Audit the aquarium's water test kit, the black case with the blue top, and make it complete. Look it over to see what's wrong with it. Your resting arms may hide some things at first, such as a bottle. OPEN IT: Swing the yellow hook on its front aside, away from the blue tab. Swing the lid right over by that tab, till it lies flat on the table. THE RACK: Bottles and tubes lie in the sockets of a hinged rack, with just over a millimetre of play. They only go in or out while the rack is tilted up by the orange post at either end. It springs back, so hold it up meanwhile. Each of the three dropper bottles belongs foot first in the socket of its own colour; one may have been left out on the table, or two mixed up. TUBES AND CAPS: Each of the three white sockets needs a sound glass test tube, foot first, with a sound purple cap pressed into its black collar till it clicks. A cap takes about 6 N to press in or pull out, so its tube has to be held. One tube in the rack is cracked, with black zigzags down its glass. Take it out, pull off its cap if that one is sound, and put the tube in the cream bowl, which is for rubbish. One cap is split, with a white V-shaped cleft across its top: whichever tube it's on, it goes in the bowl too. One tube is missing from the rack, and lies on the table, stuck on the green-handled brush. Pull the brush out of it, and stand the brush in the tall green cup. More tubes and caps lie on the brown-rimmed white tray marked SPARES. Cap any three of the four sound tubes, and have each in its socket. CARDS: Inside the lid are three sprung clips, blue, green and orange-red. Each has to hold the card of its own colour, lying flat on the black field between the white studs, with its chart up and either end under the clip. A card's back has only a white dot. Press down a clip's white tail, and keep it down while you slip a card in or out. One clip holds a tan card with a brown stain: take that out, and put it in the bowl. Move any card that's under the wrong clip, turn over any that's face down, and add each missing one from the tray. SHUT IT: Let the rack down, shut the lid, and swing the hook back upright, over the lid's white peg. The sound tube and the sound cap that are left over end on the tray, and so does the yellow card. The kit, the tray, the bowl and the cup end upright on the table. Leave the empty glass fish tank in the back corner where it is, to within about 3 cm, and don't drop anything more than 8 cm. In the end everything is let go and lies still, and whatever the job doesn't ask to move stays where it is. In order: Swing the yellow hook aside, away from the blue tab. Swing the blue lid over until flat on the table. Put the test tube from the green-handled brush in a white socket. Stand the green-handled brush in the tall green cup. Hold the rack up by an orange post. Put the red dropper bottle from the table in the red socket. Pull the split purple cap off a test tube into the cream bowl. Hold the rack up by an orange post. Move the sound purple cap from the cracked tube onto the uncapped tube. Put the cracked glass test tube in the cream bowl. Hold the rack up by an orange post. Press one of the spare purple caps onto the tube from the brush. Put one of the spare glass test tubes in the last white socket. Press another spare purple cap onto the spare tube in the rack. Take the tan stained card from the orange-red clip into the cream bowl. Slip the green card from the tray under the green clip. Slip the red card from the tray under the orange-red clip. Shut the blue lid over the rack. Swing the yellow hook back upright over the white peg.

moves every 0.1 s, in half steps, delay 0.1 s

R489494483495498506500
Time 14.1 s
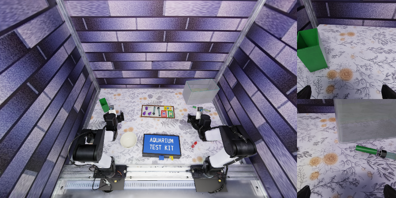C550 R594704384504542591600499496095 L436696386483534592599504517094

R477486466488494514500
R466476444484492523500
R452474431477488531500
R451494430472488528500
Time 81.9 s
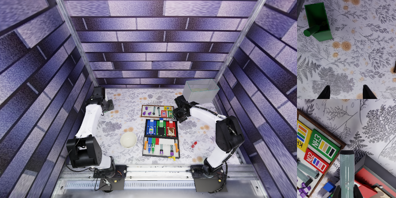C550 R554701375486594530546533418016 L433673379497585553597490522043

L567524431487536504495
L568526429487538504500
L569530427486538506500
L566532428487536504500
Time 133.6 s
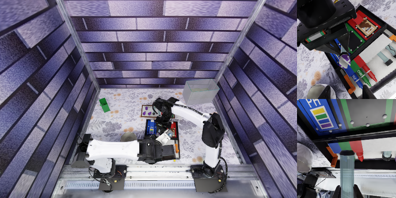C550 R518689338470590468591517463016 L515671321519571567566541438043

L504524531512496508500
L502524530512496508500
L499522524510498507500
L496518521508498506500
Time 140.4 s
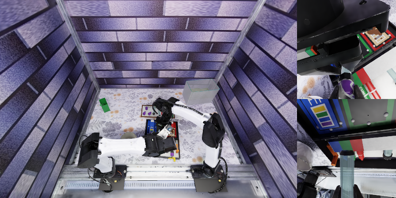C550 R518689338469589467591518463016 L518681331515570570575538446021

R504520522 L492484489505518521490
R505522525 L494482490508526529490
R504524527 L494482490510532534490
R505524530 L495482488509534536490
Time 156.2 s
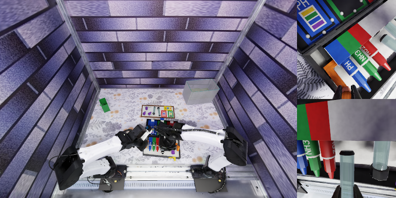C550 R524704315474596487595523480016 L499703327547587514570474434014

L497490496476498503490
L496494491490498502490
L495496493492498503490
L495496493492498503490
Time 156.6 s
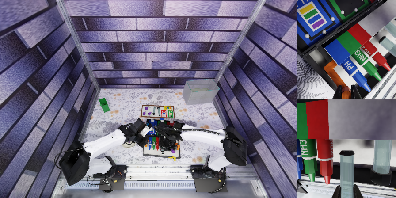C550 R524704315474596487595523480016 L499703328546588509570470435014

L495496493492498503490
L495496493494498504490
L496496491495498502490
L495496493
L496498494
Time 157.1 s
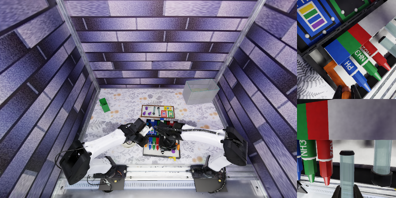C550 R524704315474596487595523480016 L499702328546589507571469436014

L497496496
hold
hold
hold
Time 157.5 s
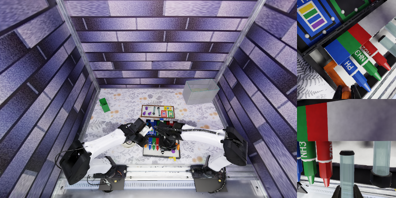C550 R524704315474596487595523480016 L499702327545589506571468437014

hold
R501504503
R501508507
R503510508
R502510505
R499510502
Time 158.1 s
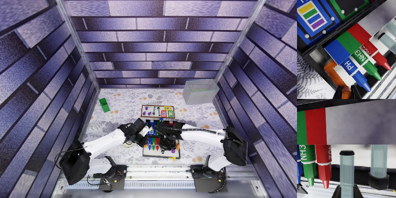C550 R525704316474596487595523479016 L499702327545589506571468438014

R499508502
R497508501
R497508501
R499506502
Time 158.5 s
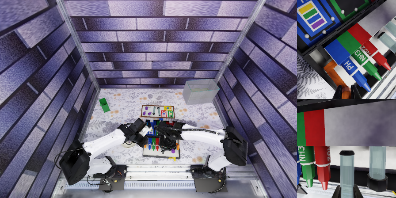C550 R525705316474596487595523480016 L499702327545589506572468438014

R499506502
R500506500
R500504500
hold
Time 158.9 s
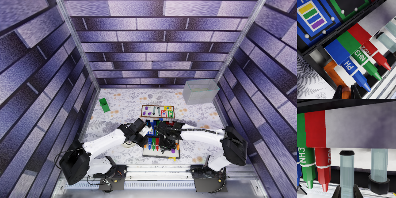C550 R525705316474596487595523480016 L499702327545589506572468438014

hold
R501502503
R502502505
R501504507
R500504509
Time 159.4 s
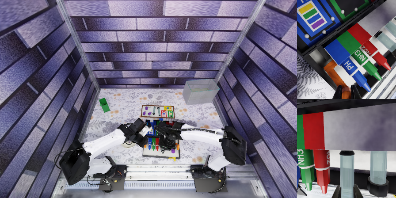C550 R525706317475596487595522480016 L499702327545589506571468438014

R499502506
R498500504
hold
hold
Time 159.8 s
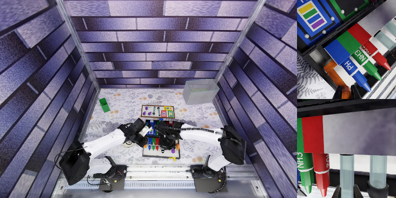C550 R525706318475596487595523480016 L499702327545589506571468438014

R500500504
R500502509
R501504512
R501506512
R503506508
R502504505
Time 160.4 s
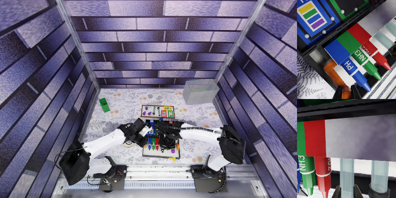C550 R525707319473595486595524480016 L499702327545589506571468437014

hold
hold
hold
R503502504502500496509
R504504506
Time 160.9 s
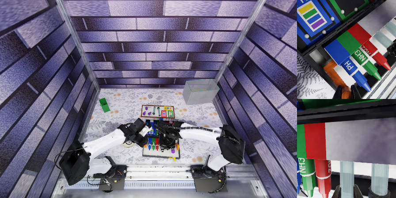C550 R525707319473595487595524480016 L499702327545589506571468437014

R503506513
R502510519
R502506514
R499504515
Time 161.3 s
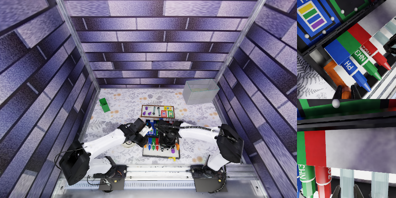C550 R525709322474596487595523480017 L499702327545589506571468437014

R500502513
R499502515
R499504515
R499504515
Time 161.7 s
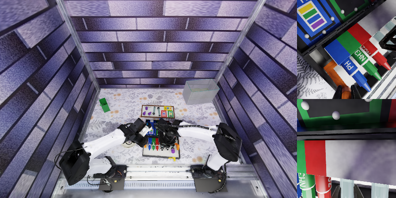C550 R525710323474596487595523480017 L499702327545589506571468437014

R499502515
R497500510
R497496505
R498496504
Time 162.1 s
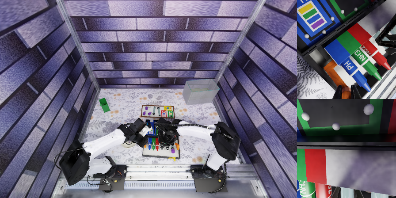C550 R525711325474596487595523480017 L499702327545589506571468437014

R498496504
R496496503
R496496503
R498496504
R499496502
R499496502
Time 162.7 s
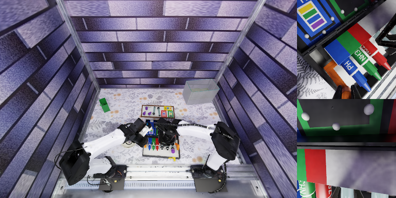C550 R525711325475596487595522480017 L499702327545589506571468437014

R498496504
R496496503
R497496501
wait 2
R499498502499500502514
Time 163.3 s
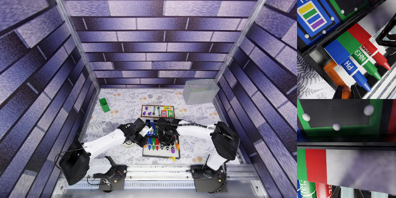C550 R525711325475596487595522480017 L499702327545589506571468437014

R499498502499500502510
R500498500499500502505
hold
R500500496
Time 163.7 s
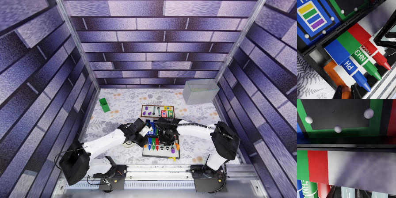C550 R525710326474596487595523480027 L499702327545589506571468437014

R500502496
hold
R502502496
R502502496
R506484496
R511466497
R520434497501498498500
R525404499
R542408483508494488500
R558434465509492478500
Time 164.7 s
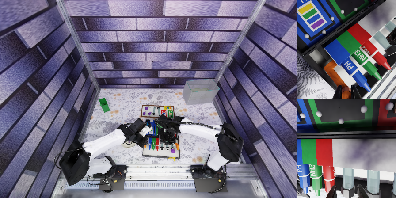C550 R526699326473596489595524481027 L499702327545589506571468437014

R568464451509490469500
R553482462507492472500
R548496473507494477500
R544504480508498480500
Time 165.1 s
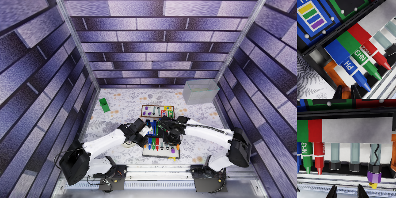C550 R533695319485598490598514488027 L499702327545589506571468437014

R540508480510498480500
R538508479509498482500
R533508483508500484500
R531506487507500486500
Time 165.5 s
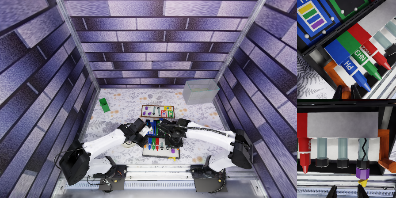C550 R537696316492599493599507492027 L499702327545589506571468437014

R529506488506502488500
R528506490506502488500
R527506487506502488500
R522504491505502489500
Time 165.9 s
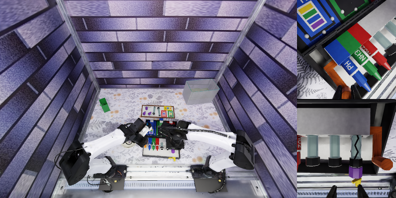C550 R539697314496600494600504493027 L499702327545589506571468437014

R519502494505502491500
R517502497505504494500
R514500498505504496500
R514500498505504496500
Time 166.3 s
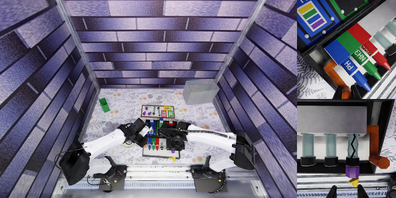C550 R540698314498600495600502494027 L499702327545589506571468437014

R512500499505504496500
R512500499
R508502497
R504500500
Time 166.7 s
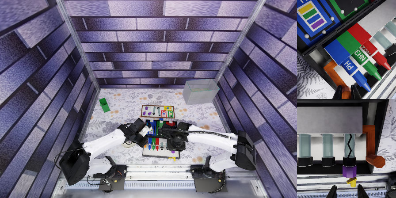C550 R542698314499600497600501492027 L499702327545589506571468437014

hold
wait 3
R499510497
R499518497
R499528497
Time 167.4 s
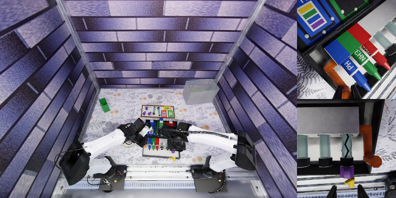C550 R542698313501600497600499492027 L499702327545589506571468437014

R493530501
R487528503
R485520503
R485520503
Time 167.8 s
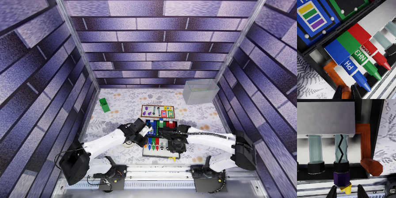C550 R544702312501600496600498492027 L499702327545589506571468437014

R487520504
R489524503
R489524503
R492522503
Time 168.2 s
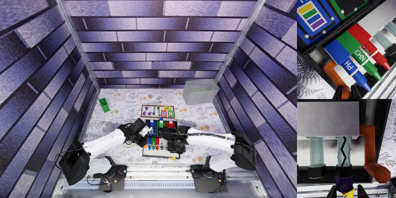C550 R543704313499600497600500492027 L499702327545589506571468437014

R495518502
R492514503
R492512503
R492512503
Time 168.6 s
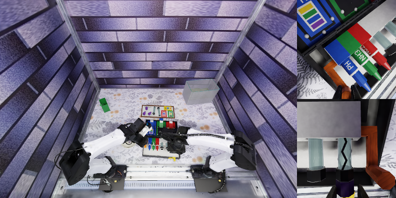C550 R543705313499600497600500492027 L499702327545589506571468437014

R495508502
R496504500
hold
hold
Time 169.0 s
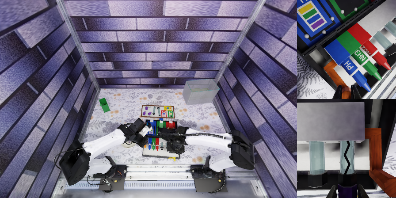C550 R542706313500600497600500492027 L499702327545589506571468437014

hold
hold
R501500498498500499495
R501500498498500499495
R501500498498500499495
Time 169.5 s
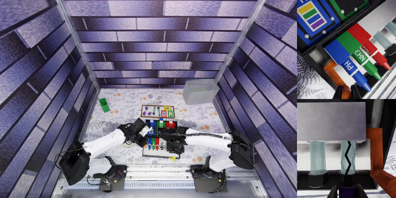C550 R542707313500600497600500492023 L499702327545589506571468437014

R500500500498500499495
R500498500497500501495
R500498500497500501495
R500498500497500501508
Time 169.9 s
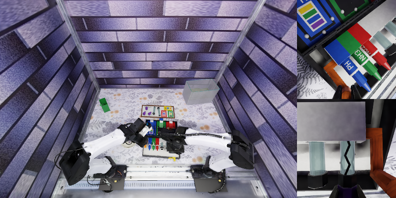C550 R542707313500600497600500492021 L499702327545589506571468437014

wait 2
R501496498
R502494496496498500500
R501488494493500501500
R501484489490500502500
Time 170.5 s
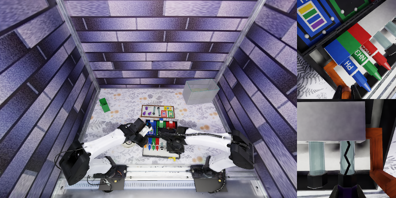C550 R542707313500600496600500492022 L499702327545589506571468437014

R499480484493500501500
R498478481
R498478479
R497476476
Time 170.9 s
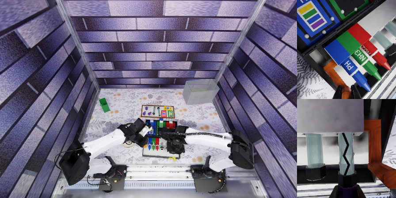C550 R542705310501600492600498492022 L499702327545589506571468437014

R496472473
R497468471
R496462469504504505500
R494460468504504505500
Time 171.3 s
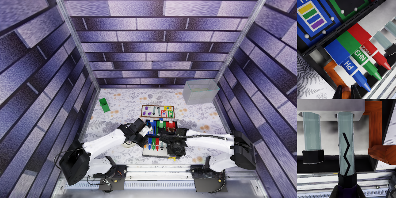C550 R542703305502600491600498493022 L499702327545589506571468437014

R496444478503504504500
R497432489503506504500
R499444497503506504500
R504464497
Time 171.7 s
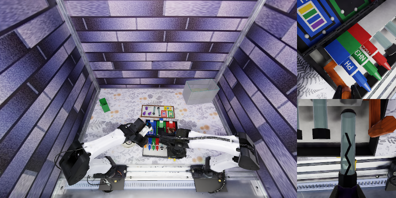C550 R540695303500600491600500493022 L499702327545589506571468437014

R509484496
R506488496
R503488499
R500490500
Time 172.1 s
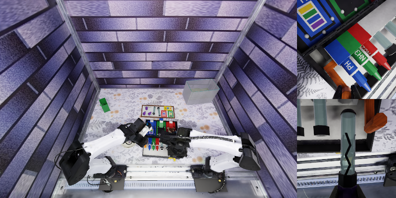C550 R541694302501600491600498492022 L499702327545589506571468437014

R499492502
R497496501
hold
R496498503
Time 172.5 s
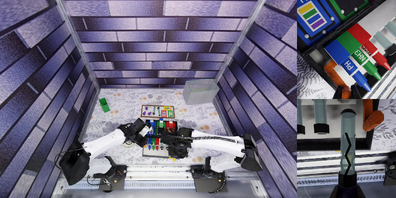C550 R542693302500600491600499491022 L499702327545589506571468437014

R498500504
R498500504
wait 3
R506478510502492505490 L500504496509500500490
R514456516502486510490 L500508491519500498490
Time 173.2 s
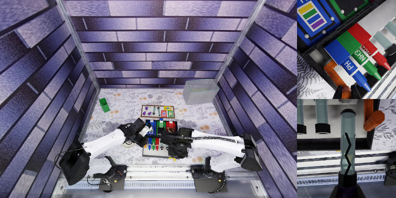C550 R541693302499600492600500492021 L499702327545589506571468437014

R521430524501478516490 L498514490530498498490
R527418527497472519490 L498516490536498496490
R527430518494470515490 L496516494533498497490
R521434515492462516490 L498518495536498496490
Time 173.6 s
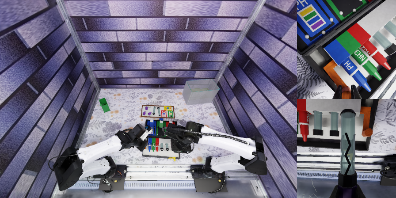C550 R543680309489599496599511499021 L498704325547585522570479432014

R517432515491456518490 L496522494539496498490
R509448509492464516490 L497518496532496499490
R500452509493460519490 L496520498535494498490
R493456510491456522490 L496522498539494498490
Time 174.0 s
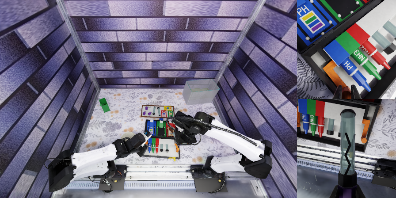C550 R546671313482598493597519513021 L498707323549579536569490428014

R480450521491452527490 L497520501532494499490
R468452528492450529490 L497510505519494498490
R453468525491446531490 L498504508507494499514
R445476524490446533490 L498504508504496500513
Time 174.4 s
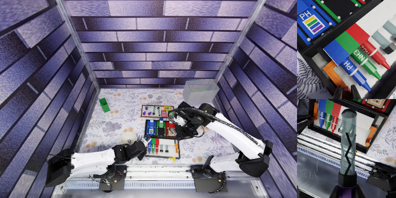C550 R543662318473595488591530530021 L498709322550573546569499427015

R432488523491446536490 L498504508503496499511
R422492525492446538490 L489514503502496505500
R412502527492448538490 L476506490498496508500
R402508533494452542490 L465494480497498510500
